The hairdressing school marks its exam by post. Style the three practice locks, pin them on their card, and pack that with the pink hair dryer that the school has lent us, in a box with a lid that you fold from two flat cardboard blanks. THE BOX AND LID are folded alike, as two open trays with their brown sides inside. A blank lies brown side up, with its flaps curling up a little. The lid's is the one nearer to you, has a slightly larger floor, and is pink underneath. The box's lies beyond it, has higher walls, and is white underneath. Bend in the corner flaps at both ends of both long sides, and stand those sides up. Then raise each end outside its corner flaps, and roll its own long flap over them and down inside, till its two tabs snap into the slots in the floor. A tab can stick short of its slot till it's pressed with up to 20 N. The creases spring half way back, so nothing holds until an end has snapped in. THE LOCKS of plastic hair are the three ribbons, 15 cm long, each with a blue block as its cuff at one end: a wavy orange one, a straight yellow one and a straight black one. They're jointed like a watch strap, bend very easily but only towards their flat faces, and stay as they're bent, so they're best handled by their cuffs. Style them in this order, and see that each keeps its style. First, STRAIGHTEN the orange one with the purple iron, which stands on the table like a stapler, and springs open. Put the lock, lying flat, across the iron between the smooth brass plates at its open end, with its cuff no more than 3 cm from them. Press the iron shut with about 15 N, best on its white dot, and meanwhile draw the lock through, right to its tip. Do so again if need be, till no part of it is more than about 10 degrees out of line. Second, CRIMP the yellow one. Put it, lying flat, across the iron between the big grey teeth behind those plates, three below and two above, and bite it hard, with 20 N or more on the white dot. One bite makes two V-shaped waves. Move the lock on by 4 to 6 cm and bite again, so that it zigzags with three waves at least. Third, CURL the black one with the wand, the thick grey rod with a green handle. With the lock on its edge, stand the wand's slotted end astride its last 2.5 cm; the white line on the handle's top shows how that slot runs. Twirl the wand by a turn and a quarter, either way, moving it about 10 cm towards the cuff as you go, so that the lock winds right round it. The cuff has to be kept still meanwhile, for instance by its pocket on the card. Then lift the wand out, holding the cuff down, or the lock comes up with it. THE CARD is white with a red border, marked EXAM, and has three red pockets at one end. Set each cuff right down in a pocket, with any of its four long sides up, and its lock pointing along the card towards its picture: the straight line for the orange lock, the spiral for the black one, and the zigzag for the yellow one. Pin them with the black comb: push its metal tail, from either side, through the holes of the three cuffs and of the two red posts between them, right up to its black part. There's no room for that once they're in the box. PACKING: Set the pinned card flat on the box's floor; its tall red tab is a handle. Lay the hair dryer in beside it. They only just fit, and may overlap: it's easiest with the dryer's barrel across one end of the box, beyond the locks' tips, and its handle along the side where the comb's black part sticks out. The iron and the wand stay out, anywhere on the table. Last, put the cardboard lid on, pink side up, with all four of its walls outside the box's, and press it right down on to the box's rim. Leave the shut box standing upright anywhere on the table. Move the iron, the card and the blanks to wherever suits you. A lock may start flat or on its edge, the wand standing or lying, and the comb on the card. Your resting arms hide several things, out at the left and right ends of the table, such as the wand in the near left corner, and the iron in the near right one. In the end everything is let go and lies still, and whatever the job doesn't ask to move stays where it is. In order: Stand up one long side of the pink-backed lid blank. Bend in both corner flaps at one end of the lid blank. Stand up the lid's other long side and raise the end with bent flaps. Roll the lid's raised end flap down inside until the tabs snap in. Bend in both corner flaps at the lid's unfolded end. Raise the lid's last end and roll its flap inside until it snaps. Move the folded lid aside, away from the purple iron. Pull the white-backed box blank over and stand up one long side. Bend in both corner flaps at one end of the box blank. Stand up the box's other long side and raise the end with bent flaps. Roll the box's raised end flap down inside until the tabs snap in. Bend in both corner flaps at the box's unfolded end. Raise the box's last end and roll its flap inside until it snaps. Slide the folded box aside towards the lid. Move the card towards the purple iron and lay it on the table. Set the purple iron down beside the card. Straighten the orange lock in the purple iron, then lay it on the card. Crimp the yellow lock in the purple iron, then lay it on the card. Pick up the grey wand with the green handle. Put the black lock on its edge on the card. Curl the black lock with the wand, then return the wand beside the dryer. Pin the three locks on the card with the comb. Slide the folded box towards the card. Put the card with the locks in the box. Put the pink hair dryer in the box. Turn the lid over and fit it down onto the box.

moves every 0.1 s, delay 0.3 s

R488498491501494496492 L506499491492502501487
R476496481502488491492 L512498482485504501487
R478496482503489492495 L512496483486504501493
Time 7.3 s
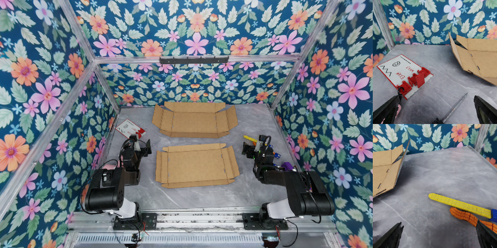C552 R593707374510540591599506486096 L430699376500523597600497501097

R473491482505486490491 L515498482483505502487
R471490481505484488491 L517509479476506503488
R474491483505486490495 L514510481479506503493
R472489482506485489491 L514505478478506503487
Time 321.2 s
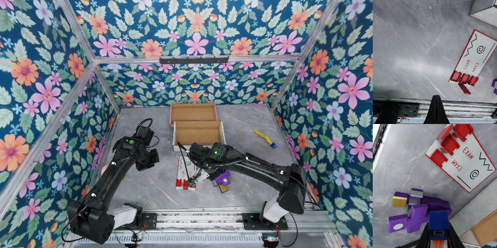C552 R518691325497598518433484572021 L456687332515598513594482527000

R487501499502473491490 L499505498497500501500
R487501499502473491490 L499505498497500501500
R488502499502473491490 L499505498497500501500
R491503499502475491490 L499505499497500501500
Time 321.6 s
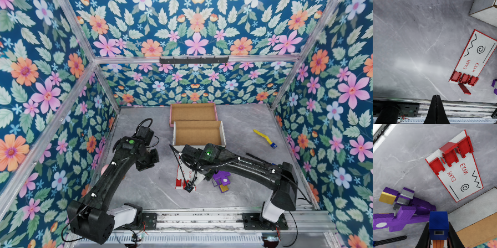C552 R511691325497598520416487552021 L456687332515598513594482527000

R492504500502477491490 L499505499
R493507500502480492490 L499503499
R494509500502481492490 L499502499
R496513500502484493490 L499502499
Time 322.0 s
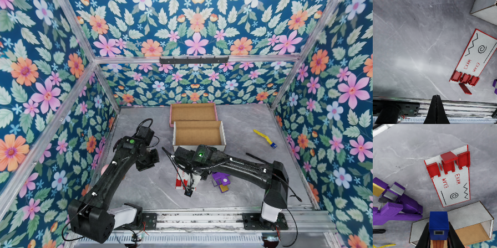C552 R506692324498598522405491530021 L456687332514598512595483528000

R495515501502486495490 L499502499
R496519502501490496490 L499502499
R499524502501493497490 L499502499
R503531501500496496490 L499502499
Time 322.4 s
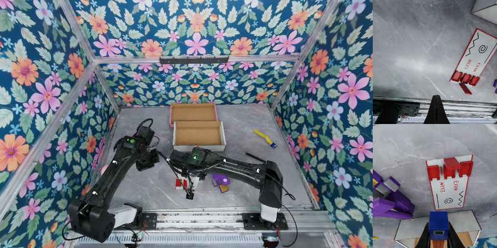C552 R503694324499597523401495514021 L456687332514598512595483528000

R504533500500498496490 L499502499
R503532501 L499502499
R503531501
R503531501
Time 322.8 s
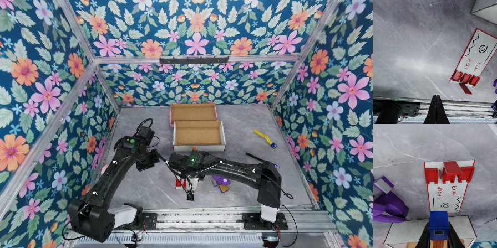C552 R503701324499597523401497510021 L456687332514598512595483528000

R503531501
R503529501
R503527501
R503523501
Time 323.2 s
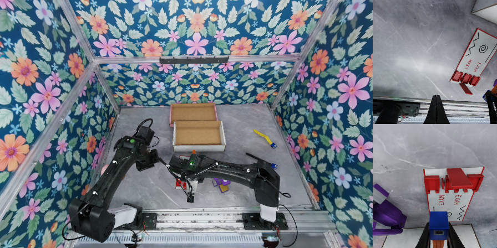C552 R503708324500597523401497510021 L456688332514598511595483528000

R504517501
R505516501
R506515500
R507517500
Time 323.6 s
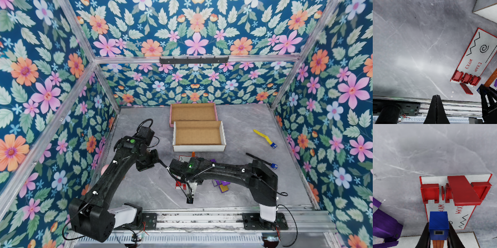C552 R502714324499597523401496510021 L456688332514598511595483528000

R508518500500500497490
R509518499500500497490
R508516499500500497490
R508512500500500497490
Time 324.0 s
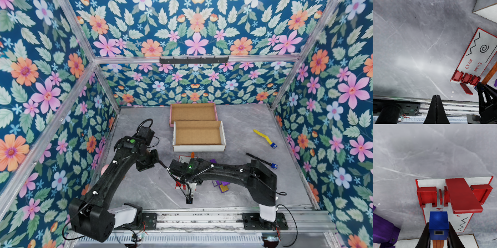C552 R502716324498597523401496510021 L456688332514598511595483528000

R507510500500500497490
R508509499500500496490
R509509499499500496490
R510509499499500496490
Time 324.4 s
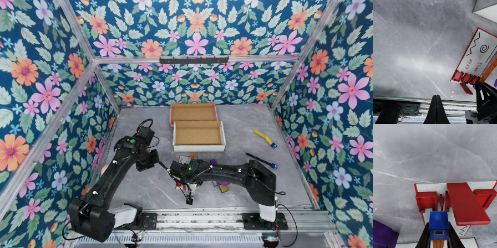C552 R502718324497597524401495510021 L456688332514598511595483528000

R509508499499500496490
R509508499499500496490
R509508499499500496490
R509508499499500496490
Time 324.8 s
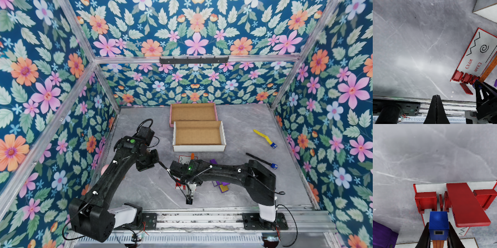C552 R502718324498597523401496510021 L456688332514598511595483528000

R509507499499500497490
R509507499500500497490
R507505499
R505503500
R504502501
R504502501
R504502501
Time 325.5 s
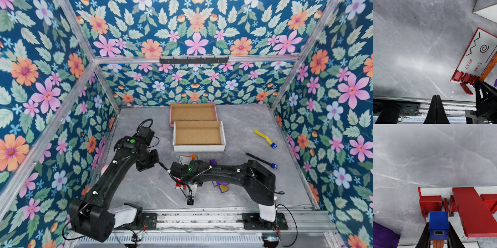C552 R503720324500597523400498509021 L456688332514598511595483528000

R504501501
R503501500
R503501500
R503501501
R503501501
R502500501
R502500500
R502500500
R502500501
R502500501
R502500501
R502500501
R503501501
R504502501500502500490
R505502500
R504502500500503501490
R502501501
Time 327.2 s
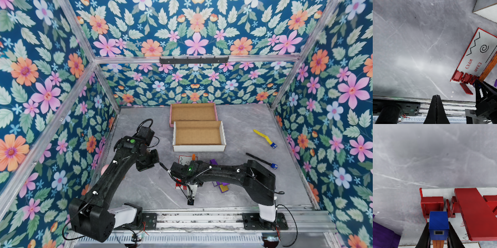C552 R504720324501597523400498509021 L456688332514598511595483528000

R501500502
R499499502501502502490
R500500502
hold
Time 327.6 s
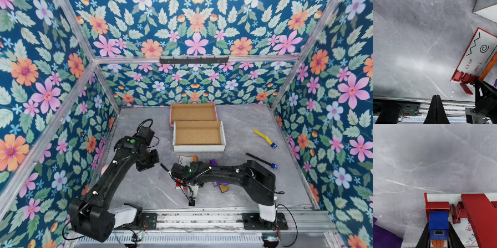C552 R505722323501597523400499509021 L456688332514598511595483528000

R500500501
R500501501
R501503501
R501505501
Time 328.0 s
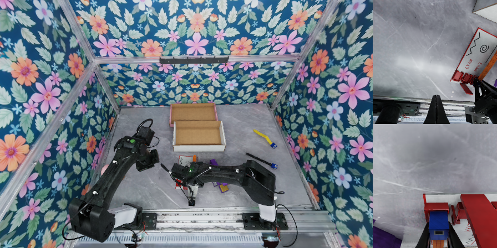C552 R505722324501597523400499509021 L456688332514598511595483528000

R501506501
R500506501
R499507501
R499507501
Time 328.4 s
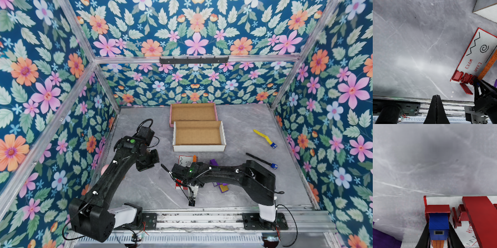C552 R505723324501597523400498509021 L456688332514598511595483528000

R500507501
R500507501
R501507501
R500507501
R500507501
R501507501
R501507501
R501507501
R500507501
R500507501
R501507501
R501507501
R501507501
R500507501
R500507501
R501507501
R500507501
R501507501500502500514
R500507501500502500507
R501507501500502500505
R501507500
R501507499
